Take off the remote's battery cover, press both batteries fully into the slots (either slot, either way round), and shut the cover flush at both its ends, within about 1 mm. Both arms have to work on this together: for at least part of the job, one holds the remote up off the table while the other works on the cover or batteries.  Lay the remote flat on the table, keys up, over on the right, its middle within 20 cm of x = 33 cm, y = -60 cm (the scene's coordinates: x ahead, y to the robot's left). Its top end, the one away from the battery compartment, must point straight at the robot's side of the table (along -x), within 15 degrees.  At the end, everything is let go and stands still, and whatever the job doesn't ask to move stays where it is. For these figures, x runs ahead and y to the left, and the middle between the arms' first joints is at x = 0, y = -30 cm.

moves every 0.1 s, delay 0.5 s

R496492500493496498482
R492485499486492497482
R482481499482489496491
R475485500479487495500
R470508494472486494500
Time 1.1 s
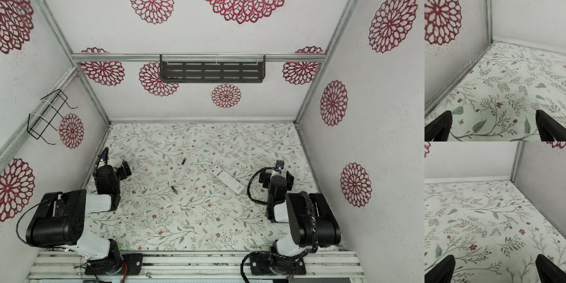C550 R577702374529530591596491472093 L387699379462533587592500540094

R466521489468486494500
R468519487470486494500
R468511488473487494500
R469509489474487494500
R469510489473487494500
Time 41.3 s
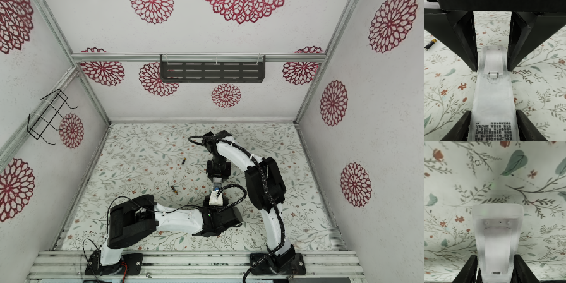C550 R509706362497599486600502492042 L507709346507549587600501491049

hold
hold
hold
R500499499500500499480
R500499499500500499480
R500499499500500500489
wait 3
R499498496
R499497493
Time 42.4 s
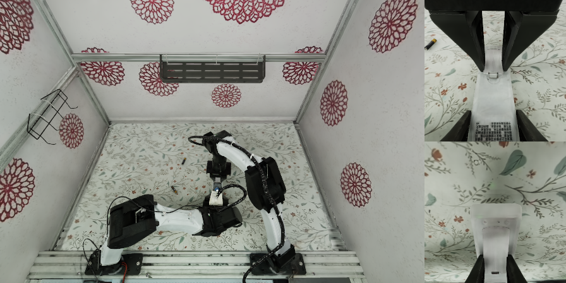C550 R509706362498599486600501492024 L507709346507549587600501491049

R499497491
R499495493 L500498501
R499493494 L499497502
R499489495 L499497502
R499485495 L499497502
R499485495 L499497502
R499485495 L499497502
R498485496 L499497502
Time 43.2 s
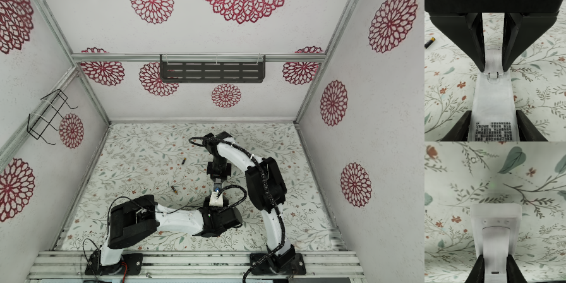C550 R509706361498599486600501492024 L508709346508550586600501490049

R498486499 L498498501
R498488502503501501500 L498498501
R498492502 L499498500
R498497502 L499498500
R498501502
R499502502 L499498500
R500502503
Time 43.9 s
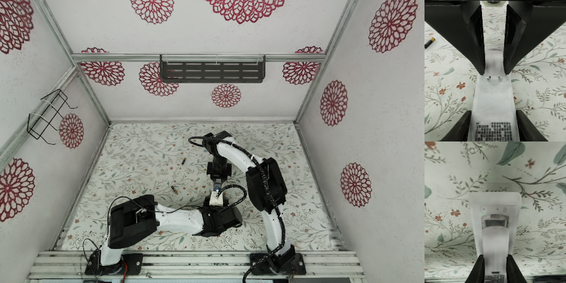C550 R509704360498599485600501492024 L508709346508550586600500491049

R499502503
R499502502
R499502502
R500503501
R500503501
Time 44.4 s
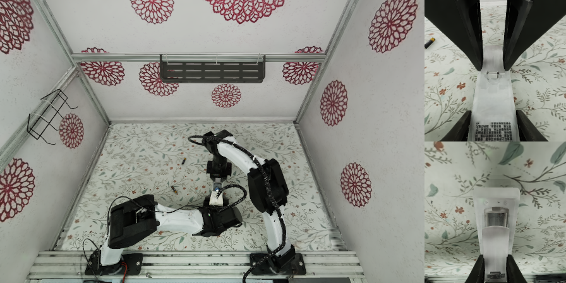C550 R509702359497599486600502491024 L508709346508550586600500491049

R500502500
R500502500
R501502499
R501502500
R501502499
R500502499
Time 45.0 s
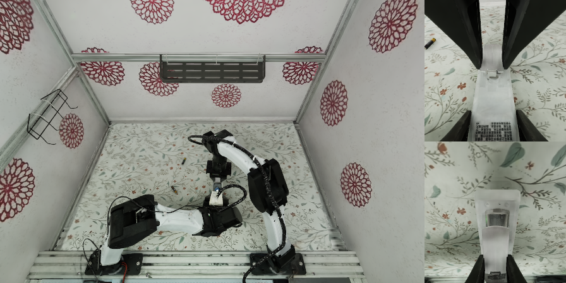C550 R509702360497599487600502491024 L507709346507550586600501491049

R500502499
R501502499
R501502500
R501502499
R491502502501500499500 L500509500501500500490
R482501505504500498500 L500516500502500499490
R469505510506500498500 L500523500
R462509513507500497500 L501528500503500499490
R467511514506501497500 L503529500
R477521513506502497500 L502530499
R487527511506503497500 L503527498501500500490
R491529511507503497500 L503523498502501500490
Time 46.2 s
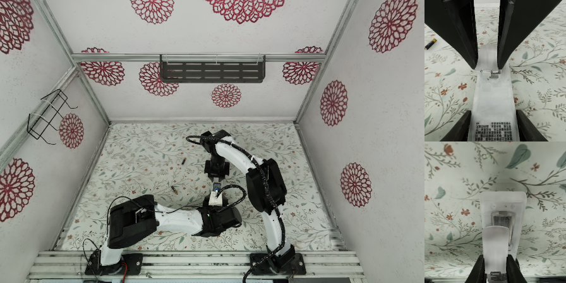C550 R505702361497599488600502492024 L507709346508549587600500491049

R495527509505502497500 L502521498
R498526507505502497500 L501521497501501501490
R499523505506501497500 L502520497
R501521504506501497500 L502520497501501501490
R501517505506501497500 L501520497
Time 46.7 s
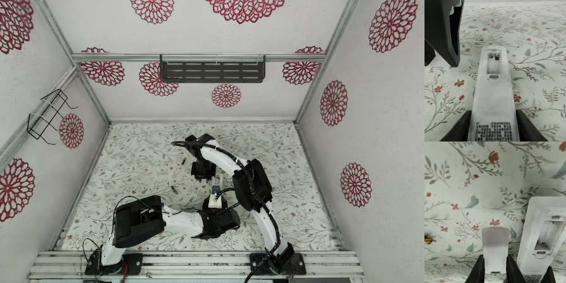C550 R493708363498600494600502494024 L507714347508546588600498492049

R501513506506501498500 L500520497
R502512506506501498500 L500519497
R503513504506500497500 L500518497
R503512504507500497500 L500518496
R502508504507500498500 L500518496
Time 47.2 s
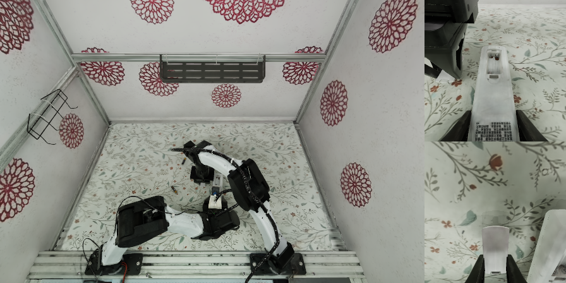C550 R492717364500600498600500492024 L507716347509544589600497492049

R501504504506501498500 L499516497
R501500505504501499500 L500509498
R502500505504501499500 L502502499
R501500505504501499500 L501502499
R502500505504501499500 L501502499
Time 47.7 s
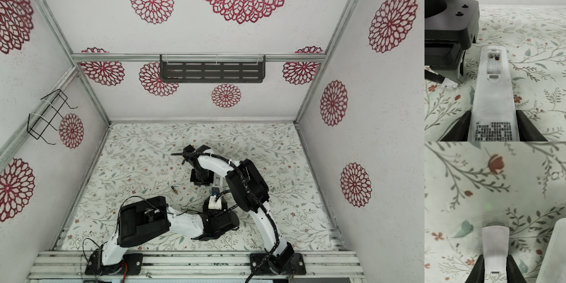C550 R492722364502600502600498493024 L507719347508543590600498492049

R501500505504501500500 L501502499
R501500504503500500500 L501502499
R501500504 L501502499
R501500504
R502500504 L500502499
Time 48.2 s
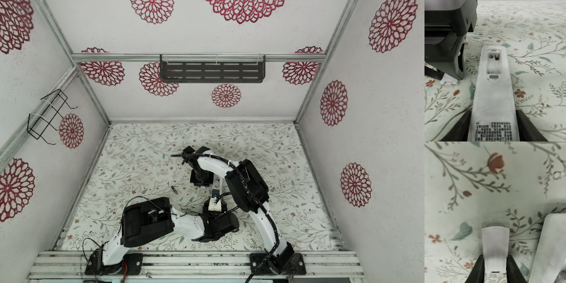C550 R492722364502600503600498492024 L507720347508543590600499492049

R501500503
R501500502
hold
hold
hold
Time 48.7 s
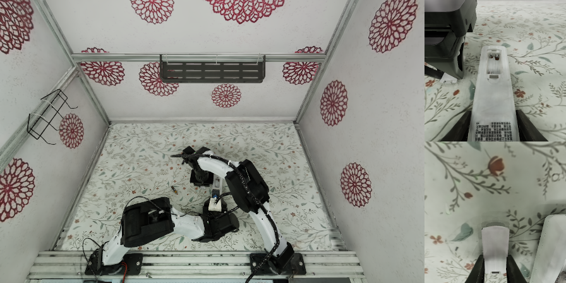C550 R492722365502600504600498492024 L507720347508543590600498492049

hold
R501500499500500500512
R500500499500500500512
R500500499500500500507
R498500499
hold
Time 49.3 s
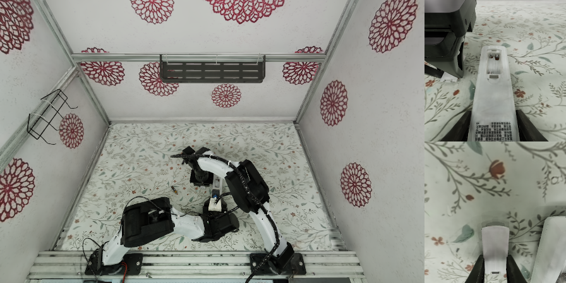C550 R492722365502600506600498492024 L507720347508543590600498492049

hold
R498488499
R499476499
R498472499499498500500
R498468499500496500500
R497470500500489498500
R498473500501482496500
R497475504502476495491
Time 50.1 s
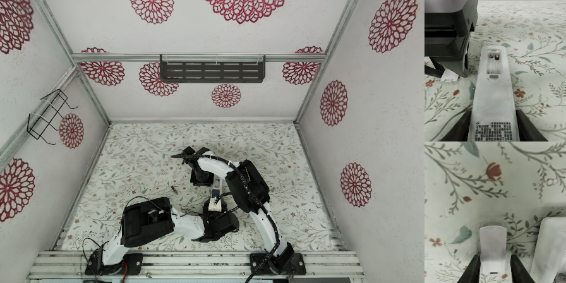C550 R492722365504600507600497492035 L507720347508543590600498492049

R496480505502473493491
R496485505502472492494
R496491507501471491500
R497498506500471489500
R498502506500471488500
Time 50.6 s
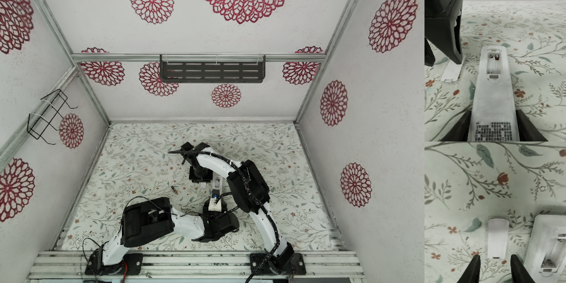C550 R491715367503600508600497501033 L507720347508543590600498492049

R497501506500471489500
R497499506501471489500
R495499508501471490500
R495499508501471490500
R495501508501471490500
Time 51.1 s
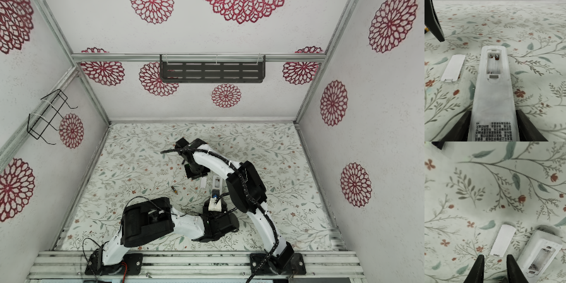C550 R487710371506599515593489535026 L507720347508543590600498492049

R496501508501471490500
R495501508502471490500
R493501510502471490500
R492501511502471491500
R491501512502471491500
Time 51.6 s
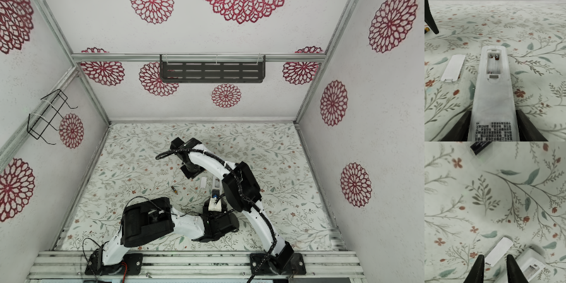C550 R483710374508597521575481563026 L507720347508543590600498492049

R492501511502471491500
R490501511503471492500
R489501511503471492500
R489501512503471492500
R489502512503471492500
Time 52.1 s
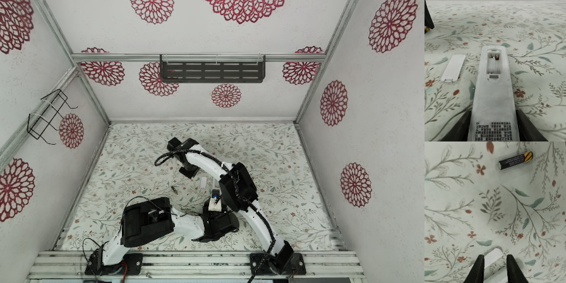C550 R481710377509596526551474582026 L507720347508543590600498492049

R489501513503471492500
R489501513503470492500
R488501513503470492500
R488501513503471492500
R488501513503471492500
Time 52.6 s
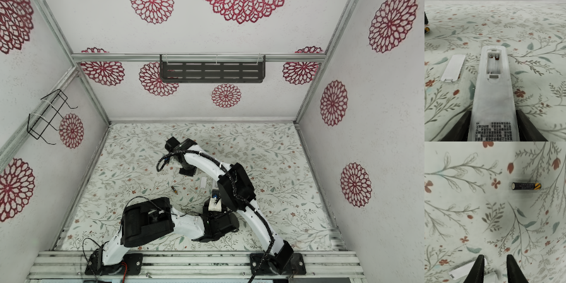C550 R478711381507595531520468593026 L507720347508543590600498492049

R488501513503471493500
R488501512503471493500
R487501512503471493500
R486502512503471493500
R487502512503470493500
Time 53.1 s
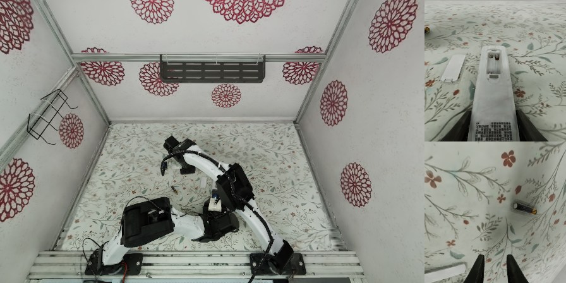C550 R474711385502593536482465592026 L507720347508543590600498492049

R487503511502470493500
R487503511501470494500
R488504513501471494500
R490505512501471494500
R491506512501471494500
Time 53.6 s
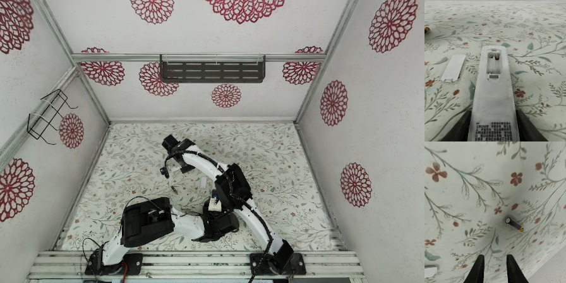C550 R470711388498592540453464580026 L507720347508543590600498492049

R491507511501472494500
R491507510501474495500
R493507507501478496500
R496508505500483497500
R497509504500486498500
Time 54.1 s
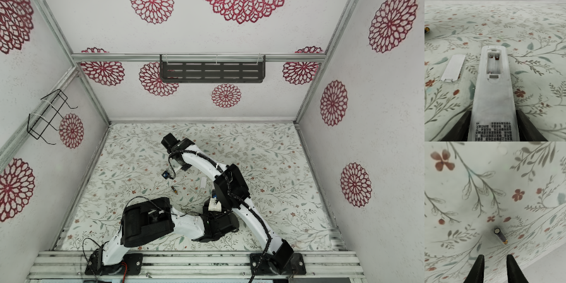C550 R466713392491591541426466558026 L507720347508543590600498492049

R499513503500488498500
R500514502499491498500
R501510501498494498500
R500502503499496500500
R500502503
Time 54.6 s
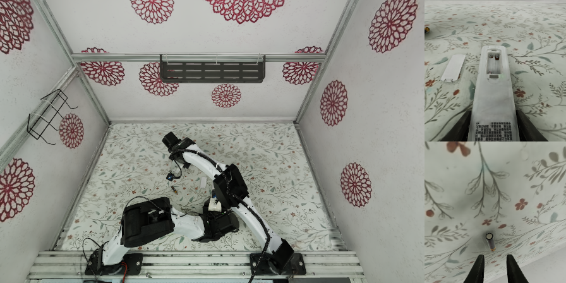C550 R464714394485590541412470536026 L507720347508543590600498492049

R501502502
R501502502
R501502502
R500502501
hold
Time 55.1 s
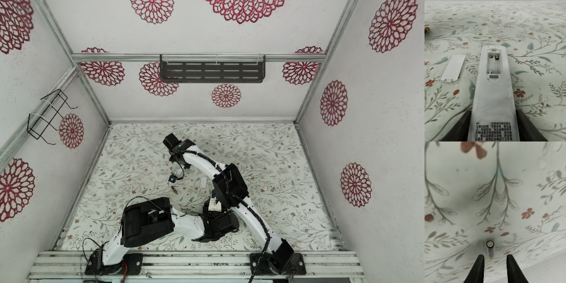C550 R463717394484590540408472529026 L507720347508543590600499492049

hold
hold
hold
hold
hold
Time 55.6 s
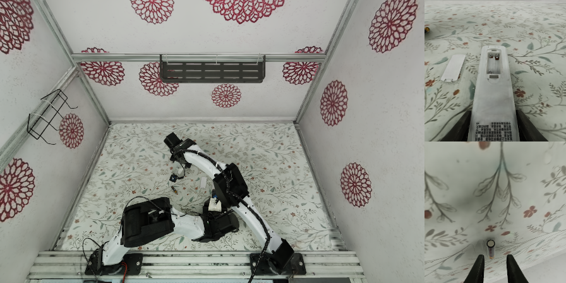C550 R464717395484591539408472528026 L507720347508543590600499492049

R501503498
R501505497501501500500
R501507497
R500508497
R497500500502501502500
R497499499502501502500
R498499498
R499500497
R500500497
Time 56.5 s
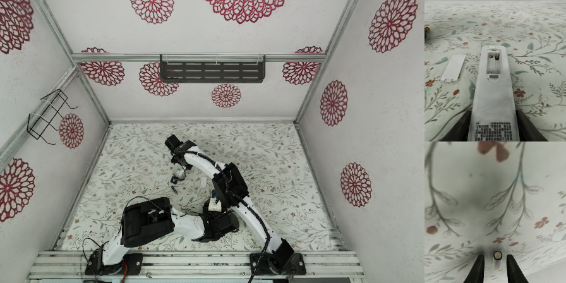C550 R465721394485591537408473528026 L507720347508543590600499492049

R500500496
R500500496
R501500497
R502500497
R502500498
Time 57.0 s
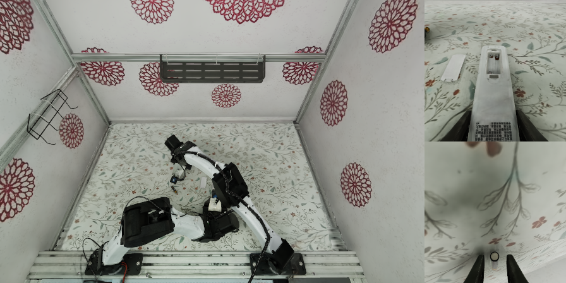C550 R464721395484591539408471528026 L507720347508543590600499492049

R502500498
R502500498
R502500498
R502500498499500499481
R502500498499500499481
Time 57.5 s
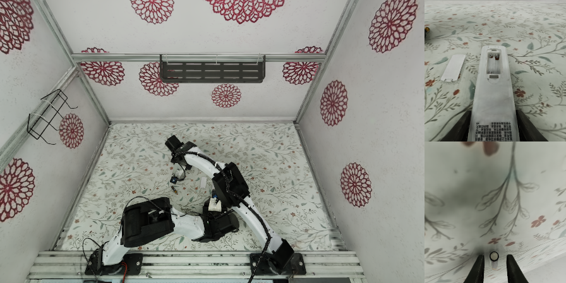C550 R464721395483590540409470528026 L507720347508543590600499492049

R500498500500499500491
R499497501
R499497501
R499498500
R499488501
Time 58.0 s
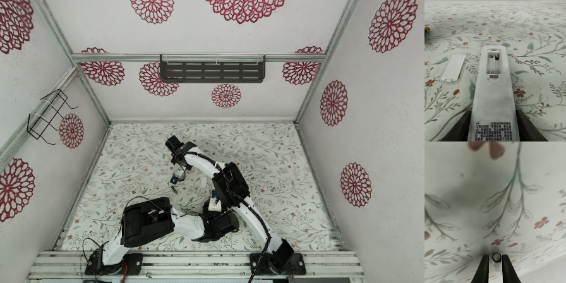C550 R464721395484591539409471529012 L507720347508543590600499492049

R499479500
R499474500500503501500
R497469503501506503500
R499471503501513505500
R503479501500520506500
R509488497499525505500
R510486497499528506500
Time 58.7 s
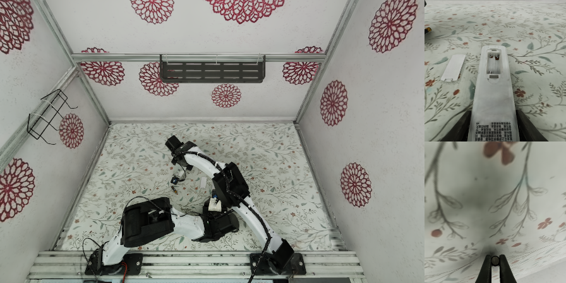C550 R466720393486592537408474530009 L507720347508543590600499492049

R511484498500530507500
R512481498501530508500
R513479498502531508500
R514478497502531508500
R513479498503531509500
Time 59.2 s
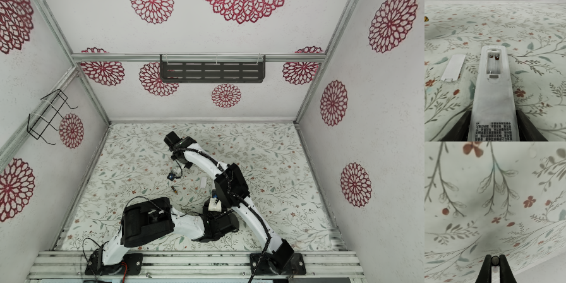C550 R467714392490592537417472549009 L507720347508543590600499492049

R513482497502531508500
R514484497502530508500
R513485498502530508500
R514485497502531508500
R513484497502531508500
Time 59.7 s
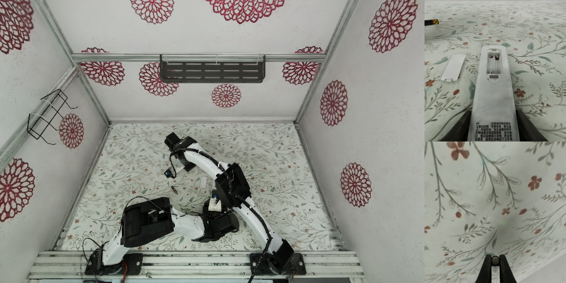C550 R473713389498593536441470575009 L507720347508543590600499492049

R514485497502531508500
R515486497501531508500
R516487497501531508500
R517487498501531508500
R518487498501531508500
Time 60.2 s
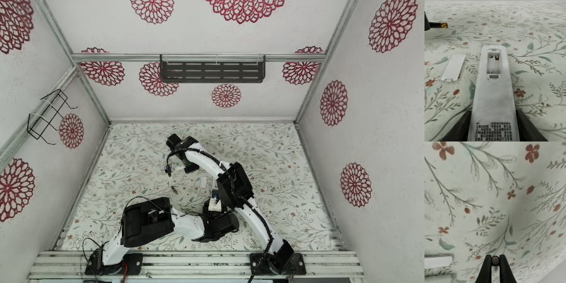C550 R477712386505594533468470590009 L507720347508543590600499492049

R517487498501532508500
R516487498501532509500
R515488496501531509500
R515489495500531509500
R514489496500531509500
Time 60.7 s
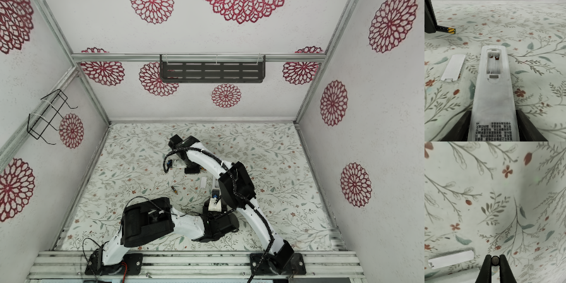C550 R483711382510596528502472596009 L507720347508543590600499492049

R513490497500531510500
R514491496500531509500
R514491495499531509500
R512490495500531509500
R512490495500531509500
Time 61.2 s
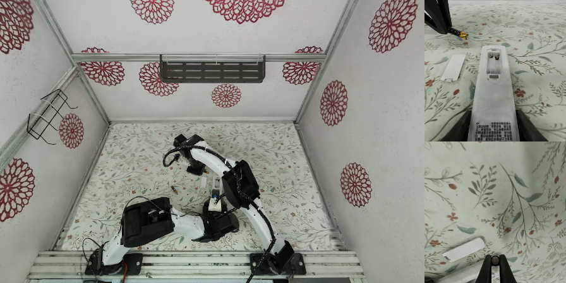C550 R489710379514597521537475589009 L507720347508543590600499492049

R513490495500531509500
R513491496500531509500
R512491496500531509500
R511492496500531509500
R510492496500530510500
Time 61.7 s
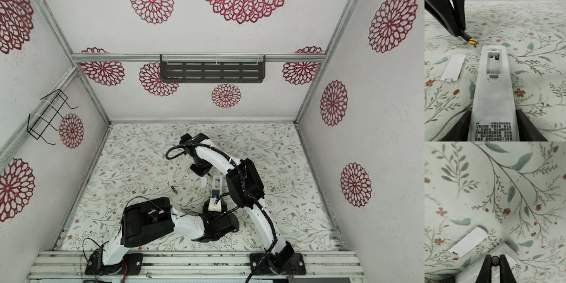C550 R495710376515598514567480571009 L507720347508543590600499492049

R510493497500530510500
R510493498501530510500
R504493502502523508500
R503495502502521508500
R501496503502519508500
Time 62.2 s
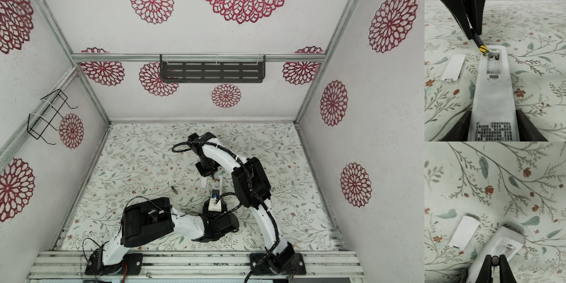C550 R502710372513599505589486543009 L507720347508543590600499492049

R503498502501519507500
R502498504502517507500
R500500506503515506500
R499501505503513506500
R498501507503511506500
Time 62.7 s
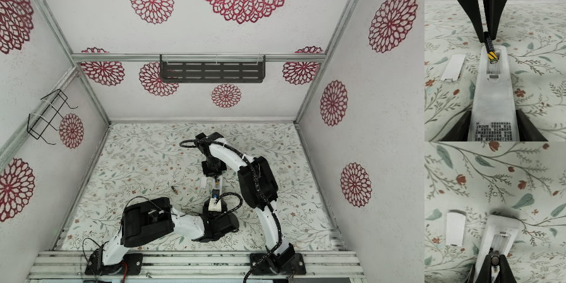C550 R507709369508600500598492516009 L507720347508543590600499492049

R497498508503508505500
R497495509504506505500
R497494508504504504500
R497494507503503504500
R497494507503502503500
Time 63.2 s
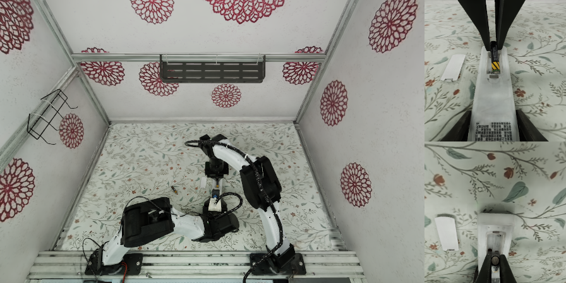C550 R509712368506600497600494499009 L507720347508543590600499492049

R497494507503502503500
R498494507503501503500
R498494506503501503500
R498496504
R499499501
